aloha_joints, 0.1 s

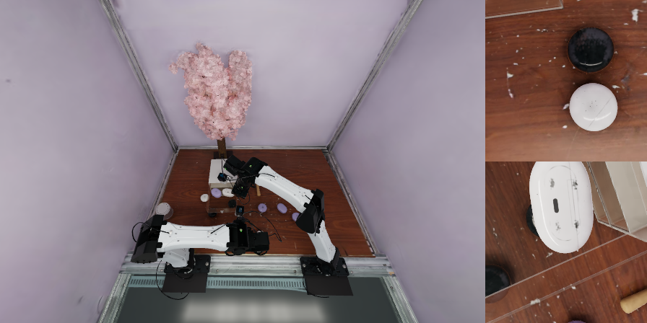R joints 55 124 128 -78 3 -17, 279 74 185, 19 18 -97, 93 -35 12, 45. L joints -85 83 64 -74 -30 -81, 104 86 141, 49 9 -87, -4 -99 -12, 60. Camera -116 50 876, 64 2 -77, 1 -100 -1
[-1.483, 1.448, 1.117, -1.284, -0.517, -1.411, 0.69, 0.953, 2.164, 2.231, -1.370, 0.060, -0.288, 0.51]

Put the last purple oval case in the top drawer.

[-1.495, 1.491, 1.168, -1.204, -0.454, -1.267, 0.70, 0.890, 2.000, 2.020, -1.328, 0.063, -0.183, 0.50]
